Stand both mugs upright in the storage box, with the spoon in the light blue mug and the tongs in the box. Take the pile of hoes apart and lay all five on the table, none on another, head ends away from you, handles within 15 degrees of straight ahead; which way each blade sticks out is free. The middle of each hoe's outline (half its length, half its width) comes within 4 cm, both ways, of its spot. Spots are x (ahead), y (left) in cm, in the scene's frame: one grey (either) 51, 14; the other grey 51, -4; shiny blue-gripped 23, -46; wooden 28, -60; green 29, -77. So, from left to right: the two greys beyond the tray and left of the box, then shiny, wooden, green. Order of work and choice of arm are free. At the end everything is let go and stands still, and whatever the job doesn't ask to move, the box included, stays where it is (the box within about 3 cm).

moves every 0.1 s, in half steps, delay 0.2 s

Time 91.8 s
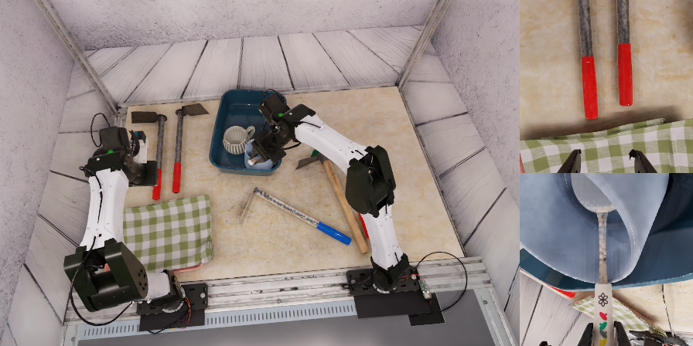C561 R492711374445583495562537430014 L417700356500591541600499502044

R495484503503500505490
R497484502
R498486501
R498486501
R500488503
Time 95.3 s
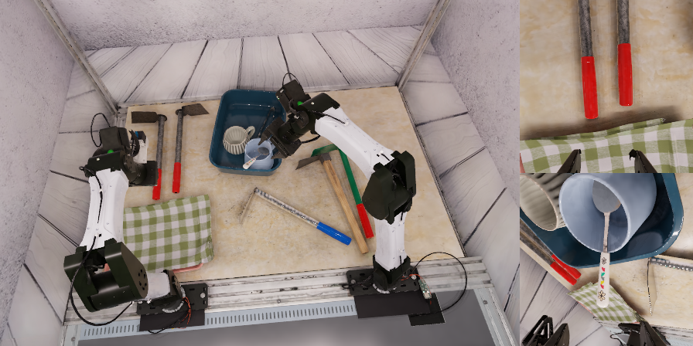C561 R502696375444583502566546441052 L417700356500591541600499502044

R677566479531438443500
R679560478526434444500
R675556476519432444500
R671556474510432446500
R658554473502438452500
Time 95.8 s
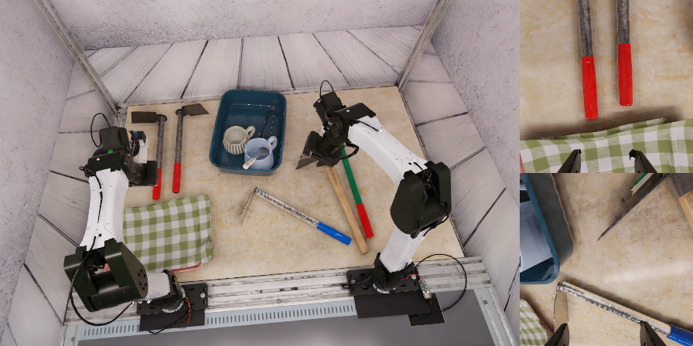C561 R538706370469595507591532474052 L417700356500591541600499502044

R645550472497442455500
R621544473493450463500
R603536473491456467500
R579530476490466475500
R564526476489474481500
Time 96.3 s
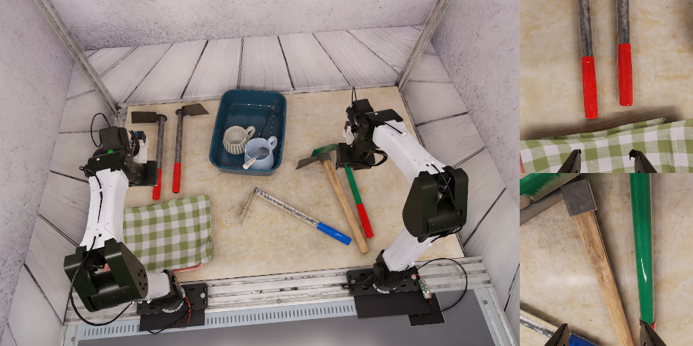C561 R566713368490599505599510503052 L417700356500591541600499502044

R540522476491482487500
R525518477490488490500
R514516478490492493500
R512514482491494494500
R510514480491496494500
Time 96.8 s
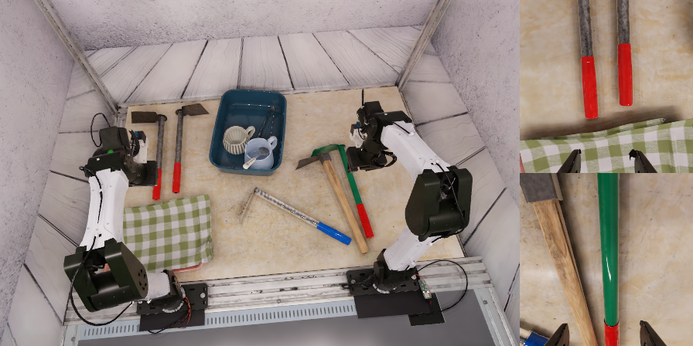C561 R574715368496600504599503513052 L417700356500591541600499502044

R510514480491496494500
R509512481491496494500
R505510487495498496500
R503506493
R502504496
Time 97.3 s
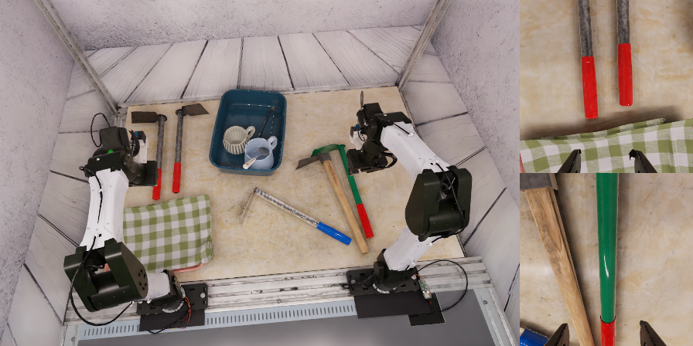C561 R575716366498600501599502515052 L417700356500591541600499502044

hold
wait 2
R498526514506500501500
R496552525508500501500
R496574525508500501500
R496584525506500501500
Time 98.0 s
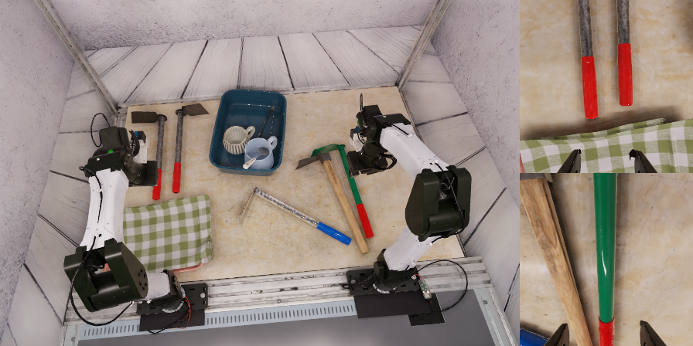C561 R575719365499600500599501516052 L417700356500591541600499502044

R497584520
R499580516502500499500
R498564511500500500500
R499554508
R499536508
